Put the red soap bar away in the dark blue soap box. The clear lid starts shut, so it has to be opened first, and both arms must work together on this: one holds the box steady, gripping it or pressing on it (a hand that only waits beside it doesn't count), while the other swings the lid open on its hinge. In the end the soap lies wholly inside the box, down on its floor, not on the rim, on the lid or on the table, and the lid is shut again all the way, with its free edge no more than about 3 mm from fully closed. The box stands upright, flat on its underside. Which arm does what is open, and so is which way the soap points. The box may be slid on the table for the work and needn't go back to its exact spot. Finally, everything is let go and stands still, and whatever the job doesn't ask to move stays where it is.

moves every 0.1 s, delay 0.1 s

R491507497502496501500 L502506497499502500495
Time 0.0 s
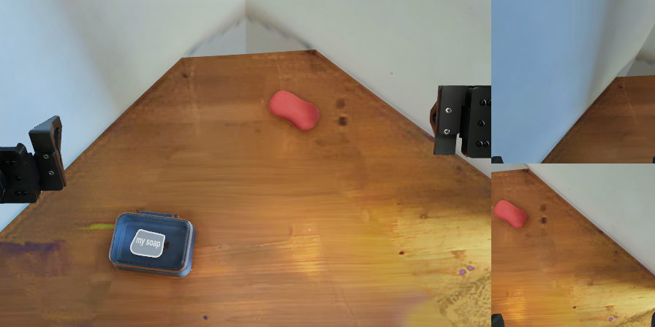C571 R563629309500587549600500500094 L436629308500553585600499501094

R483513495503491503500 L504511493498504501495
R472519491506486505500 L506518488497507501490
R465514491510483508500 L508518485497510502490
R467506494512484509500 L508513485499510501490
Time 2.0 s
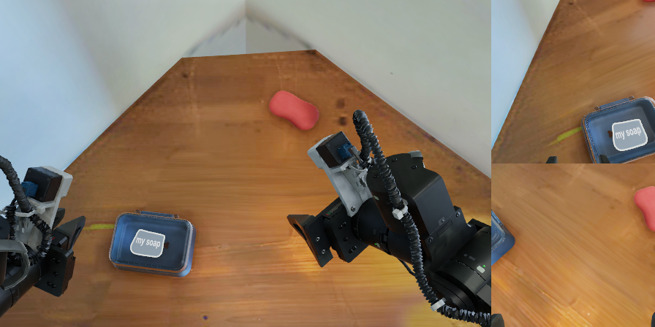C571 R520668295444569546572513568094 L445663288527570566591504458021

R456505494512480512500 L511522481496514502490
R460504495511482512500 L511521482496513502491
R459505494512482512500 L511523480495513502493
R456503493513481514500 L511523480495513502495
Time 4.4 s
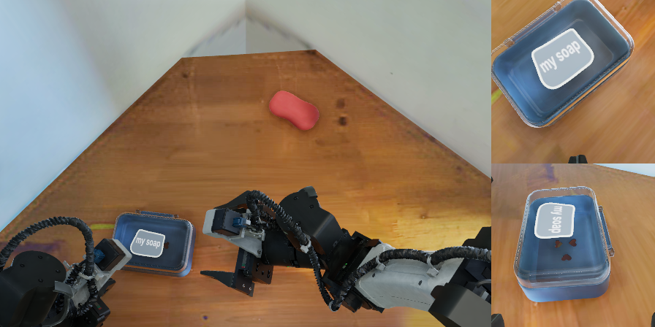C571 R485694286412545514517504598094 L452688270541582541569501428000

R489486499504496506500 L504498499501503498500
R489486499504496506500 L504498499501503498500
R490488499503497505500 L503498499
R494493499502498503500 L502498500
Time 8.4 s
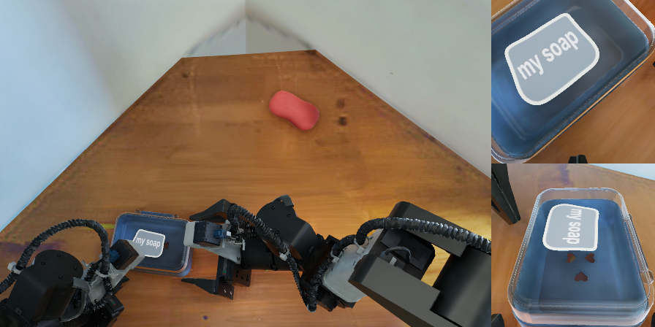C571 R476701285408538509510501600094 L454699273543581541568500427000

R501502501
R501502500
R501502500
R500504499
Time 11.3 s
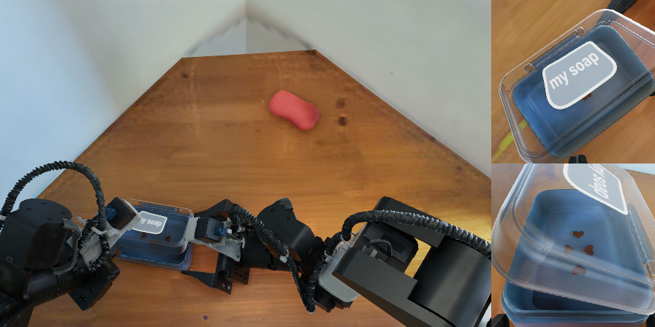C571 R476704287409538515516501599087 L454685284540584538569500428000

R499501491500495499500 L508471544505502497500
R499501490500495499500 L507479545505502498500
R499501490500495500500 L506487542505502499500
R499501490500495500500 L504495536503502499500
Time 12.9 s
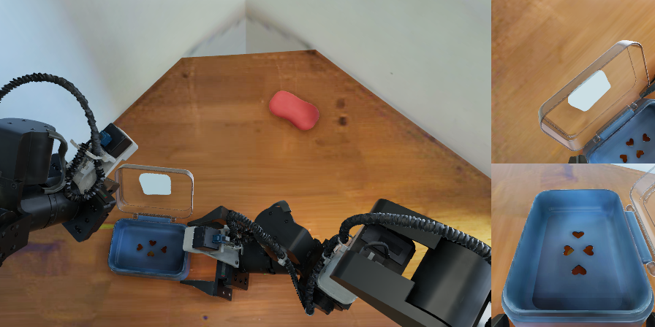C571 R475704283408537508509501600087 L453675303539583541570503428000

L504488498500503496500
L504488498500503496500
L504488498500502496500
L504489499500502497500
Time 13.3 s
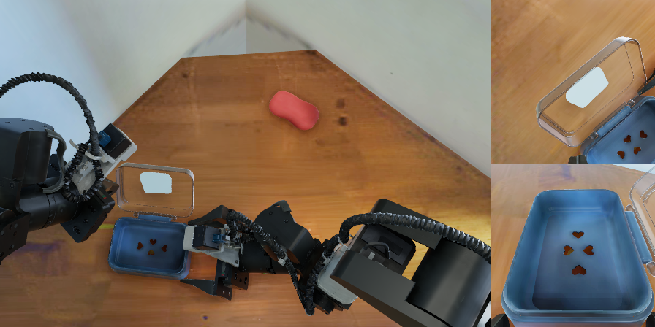C571 R475704284408538509510501600088 L454675303540583540569502428000

L503493499
L502497499
hold
hold
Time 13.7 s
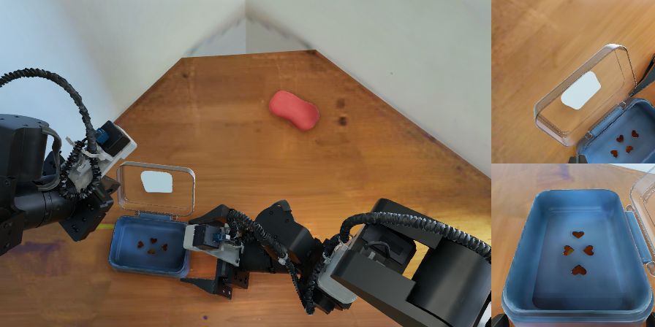C571 R475704284408538509510501599088 L455672302542582539568500427000

hold
hold
hold
R500500499500500500514 L498493492500498500540
R500501498500500500507 L496487484500496500540
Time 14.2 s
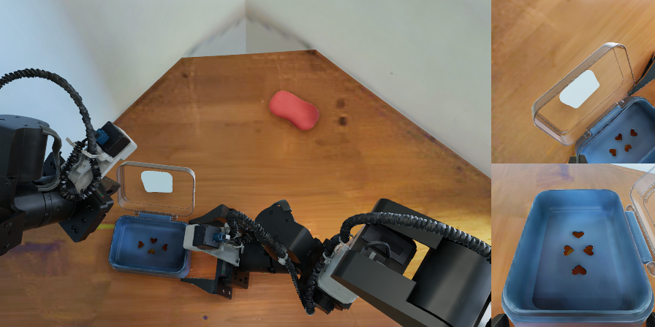C571 R476704284408538509510501599088 L454672302542582539568500427017

R504499498500500500505 L494478473500494500540
R507498498 L492474467499492501540
R509498497 L491479468497492502540
R513492496 L490483466495491503527
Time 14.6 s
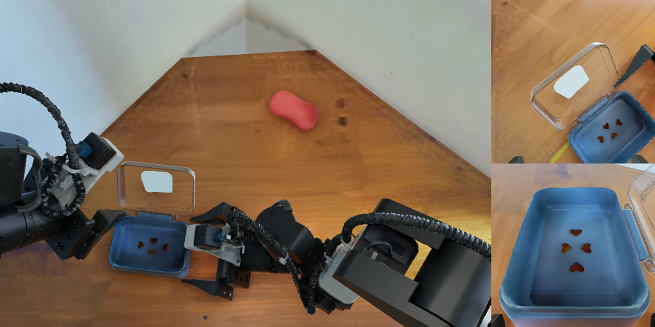C571 R476704285408539510511500599093 L453663295543579544570501428075

R515485495 L488486465494489503511
R514482495 L488487466494489504500
R514476501499499501495 L486484466495488504500
R514471507499499500495 L485484466495487504500
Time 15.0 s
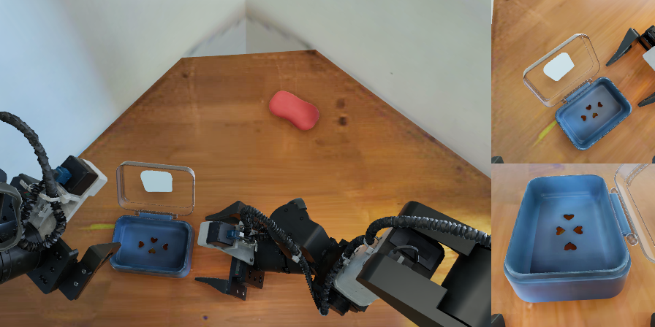C571 R483702286411543513515502599092 L452654284542579545573500432093

R513471508499499500490 L485487469495488504500
R515477513498499497490 L485491474495488504500
R516487516496499493493 L485494480495488504500
R517489523495500491500 L486494483497489504500
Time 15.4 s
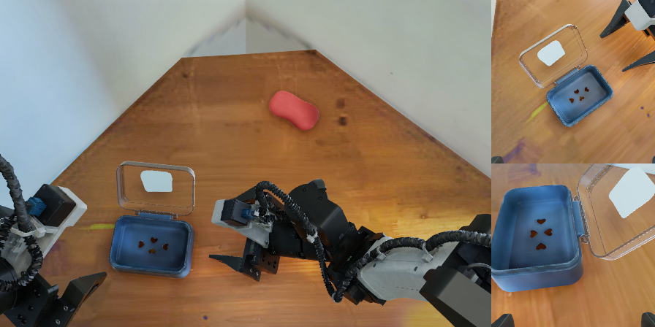C571 R491697293415549519523502597080 L450647274540579546577499436093

R515485527496501491500 L488498490497490504500
R515484527496500492500 L489501496499491504500
R515486526495500491500 L490504502499492504500
R508489515496498495500 L492504504500493503500
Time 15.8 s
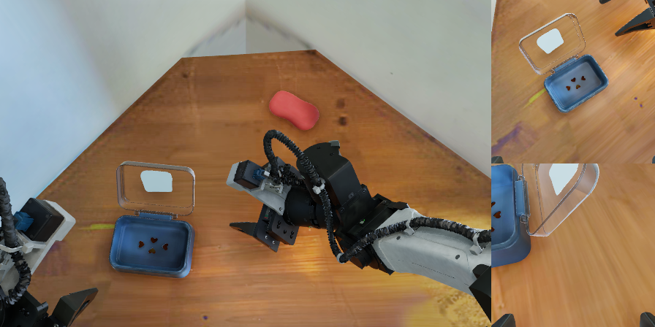C571 R499695305425561524533504594079 L448646271537581545579498439093

R508488515497499495500 L493503504501494503500
R510487519497500494500 L494502504501495503500
R513483531498502493500 L495502504501496502500
R507482527500501496500 L497502503
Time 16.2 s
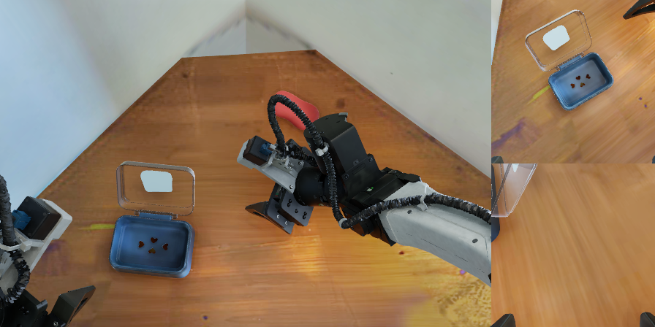C571 R505693313432570523538506593079 L447646271534582547581500442093

R508489525499502494500 L498502502
R512496524496502491500 L500502501
R515495532496504490500
R511499526497503493500
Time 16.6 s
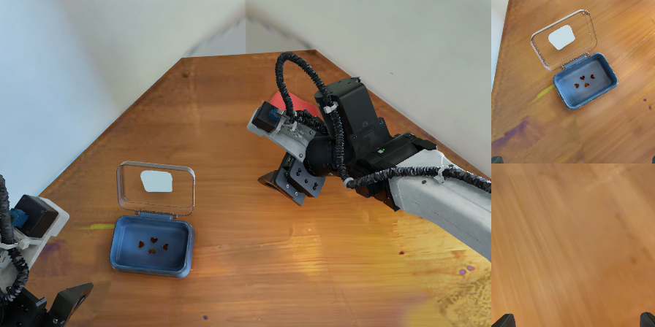C571 R511688322440576526544503590079 L446646272533582548582501443093

R511503523496503492500
R510505521495502491500 L501502500
R509502527495503491500 L501502500
R510500526497503493500
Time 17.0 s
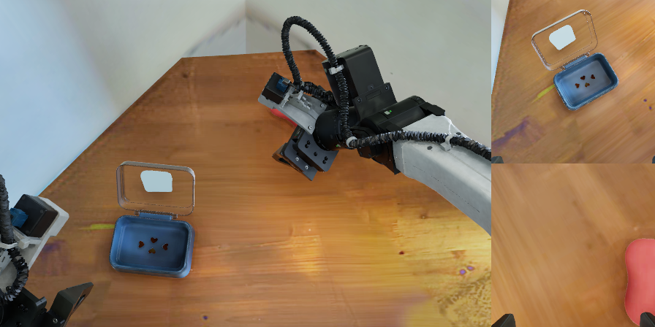C571 R516688329449582526549502587079 L446646272532582548582501443093

R505503517497501495500
R503505512497500496500
R500505511497500497500
R499504513498500498500
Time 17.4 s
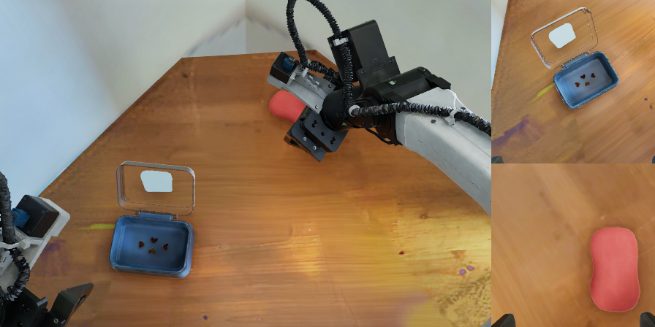C571 R521687334457587526553501585079 L446647272532582547582501443093

R498503514499500499500
R497503513499500500500
R496504513499500500500
R496503513499500500500
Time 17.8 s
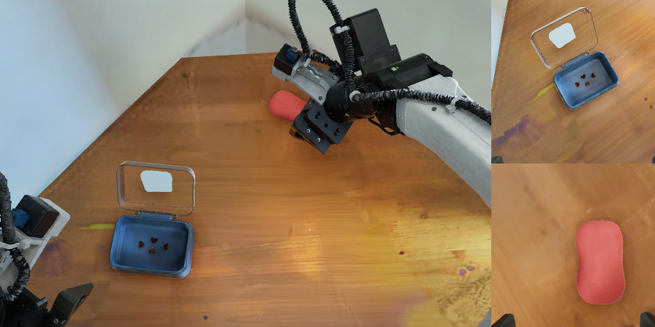C571 R524686337461589525555500584079 L446647272532582547582501443093

R495503513
R494504510
R492504507
R491505506
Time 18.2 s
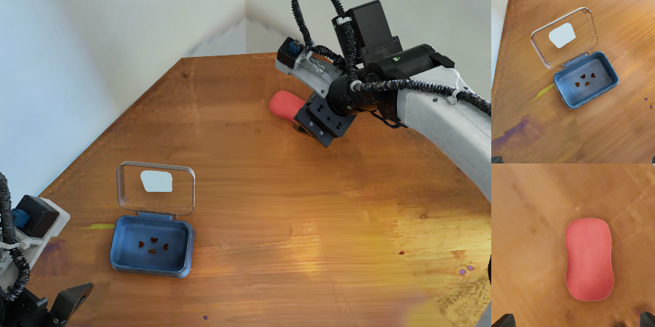C571 R525686338463589525556500583079 L446647272532582547582501443093

R490504506
R489504507501498502500
R490503506501498502500
R491500505501498503500
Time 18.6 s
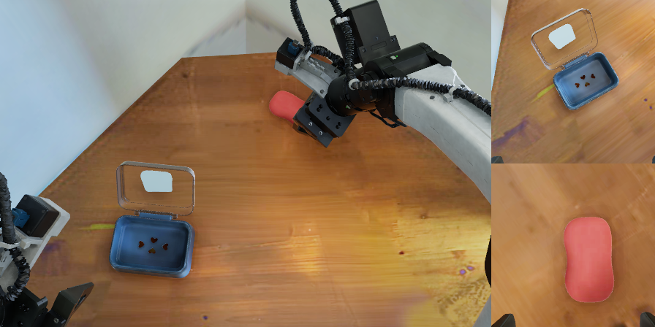C571 R525688339463590524556501583079 L446647272532582548582501443093

R493497504502499503500
R493496503502499503500
R494497503502499503500
R495497503
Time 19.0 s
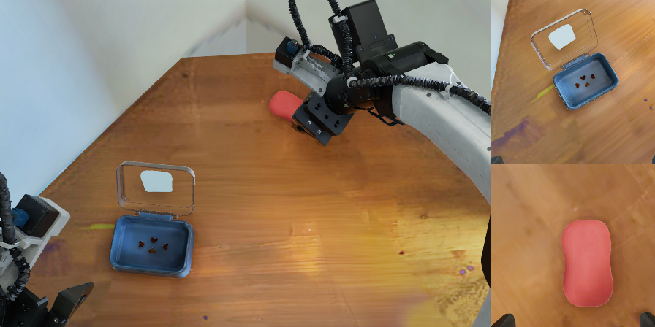C571 R524688340463590524555500583079 L446647272532582548582501443093

R497498502
R498499501
hold
hold
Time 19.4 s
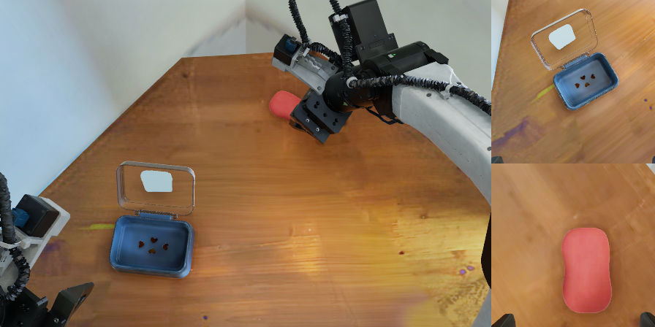C571 R523687341461588525555500584079 L446647272532582548582501443093

hold
hold
R498510504
R496520509499498499500
R493530513
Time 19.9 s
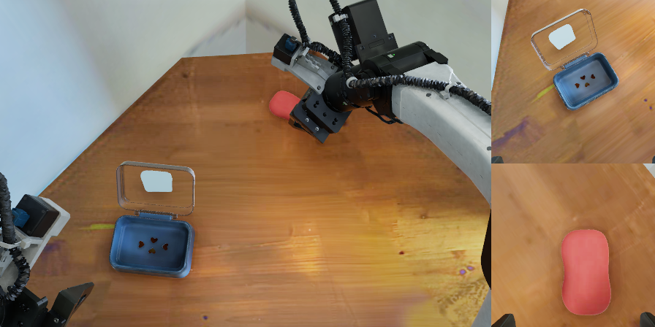C571 R523688341461588525555500584079 L446647272532582548582501443093

R492535515499497500500
R493530512
R493523510502498501500
R493516508503498501500
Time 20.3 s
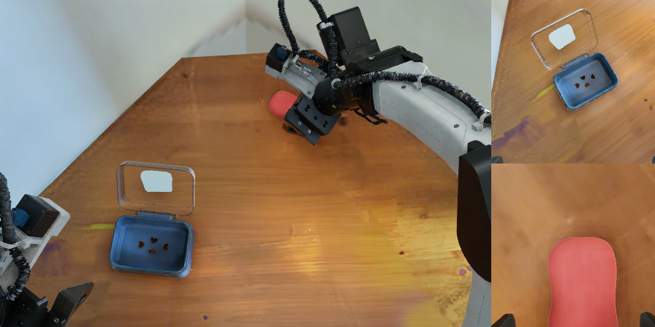C571 R521700344461589522553502585079 L446647272532582548582501443093

R495515506
R497512502
R498510499
R499508497499499499494
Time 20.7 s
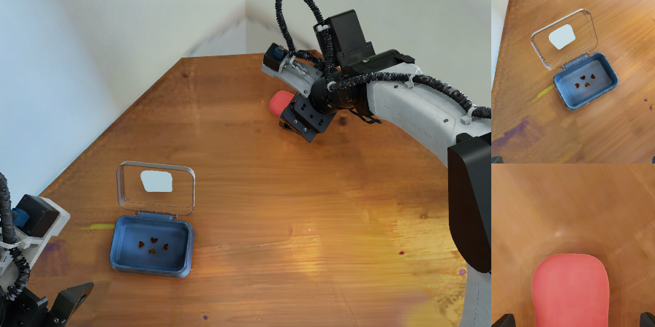C571 R520702347460588525553500585079 L446647272532582548582501443093

R500508495499499499494
R500508495499499499488
R500508495498499499488
R501508494498499499488
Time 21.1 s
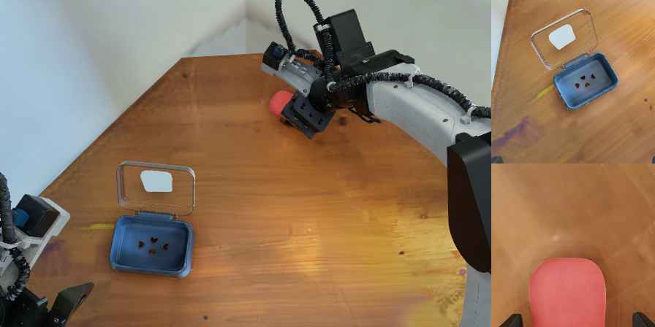C571 R520702348460588526553500585064 L446647272532582548582501443093

R501508493498500499488
R501505494498500499488
R500502497499500499488
R500499500500500500488
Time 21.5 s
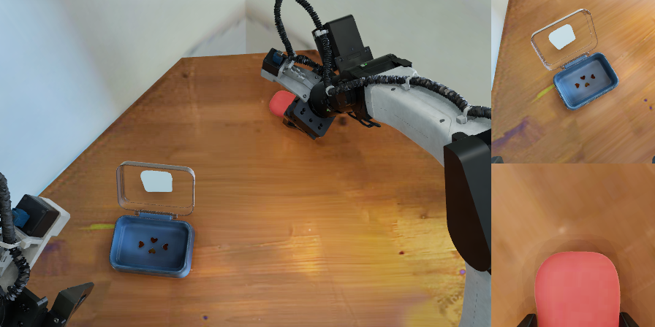C571 R520704346460589523552501585050 L446647272532582548582501443093

R500499501500500500488
R500499501500500500494
R500499501500500500494
R500489501500500500494
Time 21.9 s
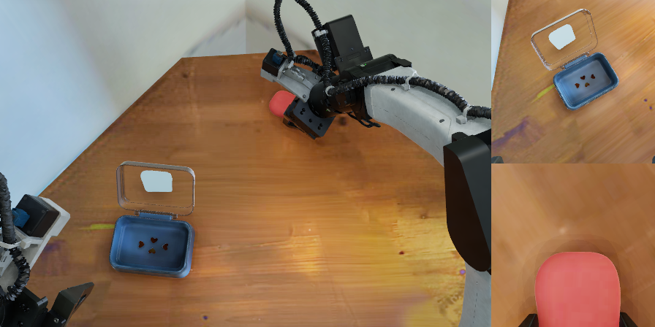C571 R520704346460589523552501585050 L446647272532582548582501443093

R500479501500500500504
R498462498
R495446496501499500500
R489431489502496500500
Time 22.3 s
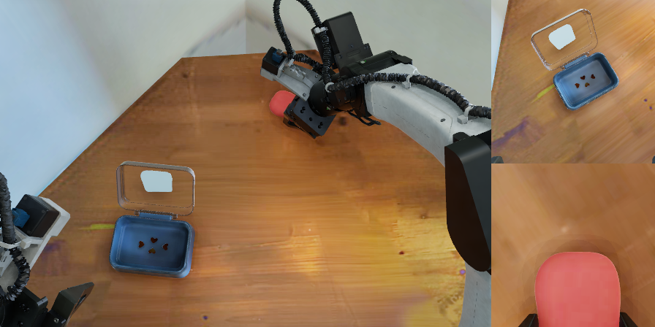C571 R519702345461590521552502586050 L446647272532582548582501443093

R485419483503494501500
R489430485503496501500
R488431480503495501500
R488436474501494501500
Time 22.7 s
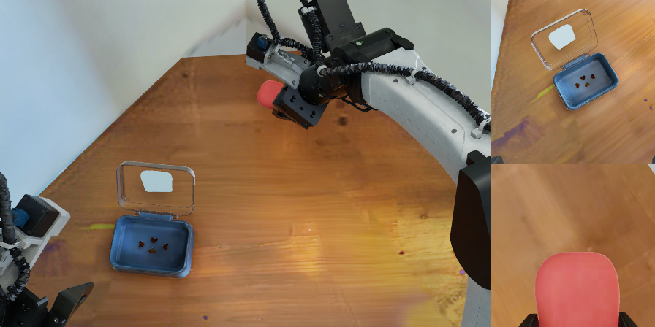C571 R513686343459589521547501588045 L446647272532582548582501443093

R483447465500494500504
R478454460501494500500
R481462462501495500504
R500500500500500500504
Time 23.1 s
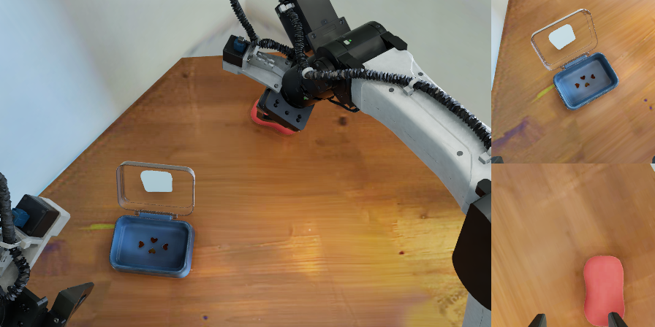C571 R505678335457589517538501592039 L446647272532582548582501443093

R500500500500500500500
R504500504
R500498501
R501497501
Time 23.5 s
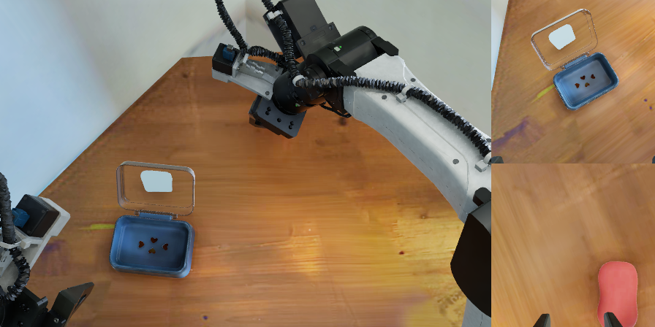C571 R503678333457589515537502593034 L446647272532582548582501443093

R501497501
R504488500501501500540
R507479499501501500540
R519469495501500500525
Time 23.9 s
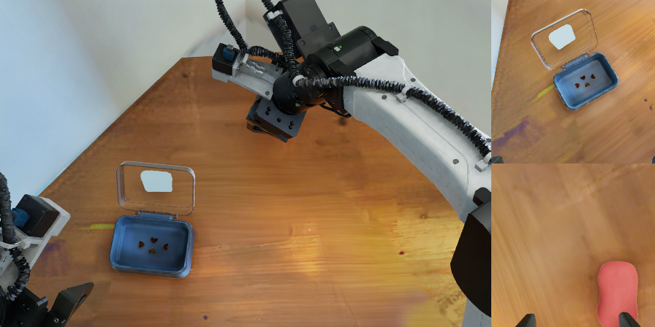C571 R503678333457589515537502593063 L446647272532582548582501443093

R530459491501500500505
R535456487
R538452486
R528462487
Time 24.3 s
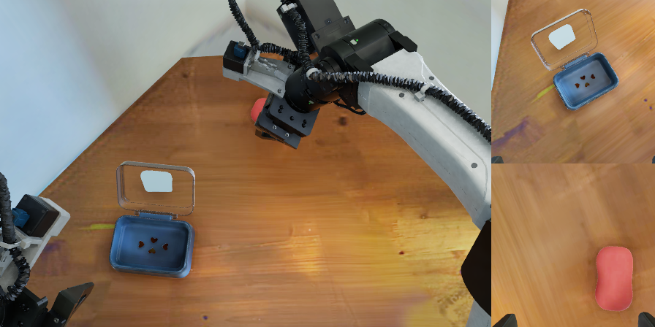C571 R509672331458590515536501593077 L446647272532582548582501443093

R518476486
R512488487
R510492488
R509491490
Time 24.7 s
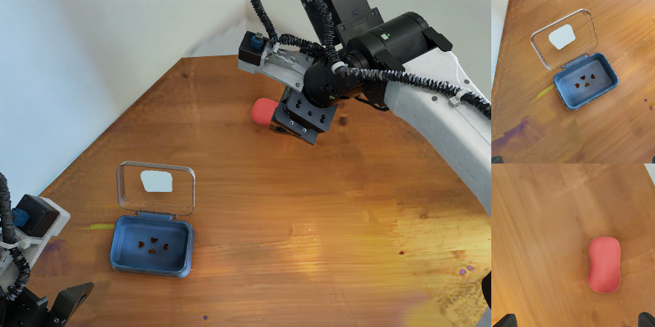C571 R512667330457589517536500593077 L446647272532582548582501443093

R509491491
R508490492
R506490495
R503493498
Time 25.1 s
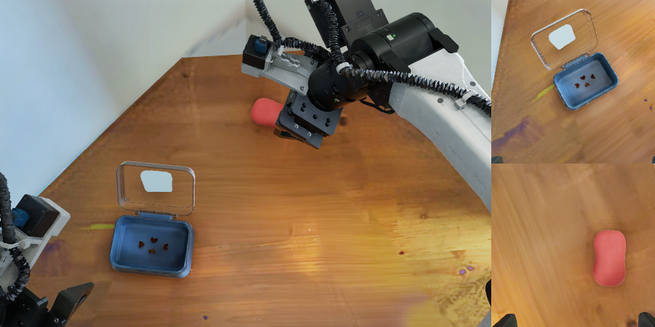C571 R514665328457589516536501593077 L446647272532582548582501443093

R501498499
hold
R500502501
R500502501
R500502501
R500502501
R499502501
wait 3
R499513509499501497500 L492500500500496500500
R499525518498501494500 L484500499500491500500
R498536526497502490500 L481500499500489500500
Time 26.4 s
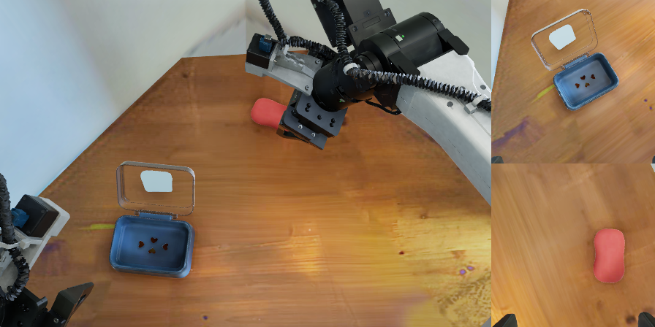C571 R514665328457589515536501593077 L446647272532581549583501444093

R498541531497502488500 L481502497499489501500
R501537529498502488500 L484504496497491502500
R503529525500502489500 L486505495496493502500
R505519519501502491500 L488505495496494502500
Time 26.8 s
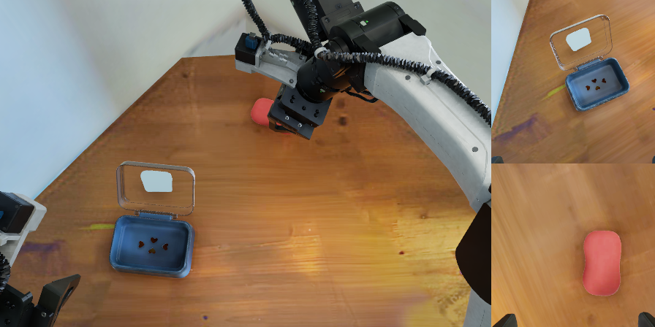C571 R513677336464593511537503593077 L441646273528580553588501453093

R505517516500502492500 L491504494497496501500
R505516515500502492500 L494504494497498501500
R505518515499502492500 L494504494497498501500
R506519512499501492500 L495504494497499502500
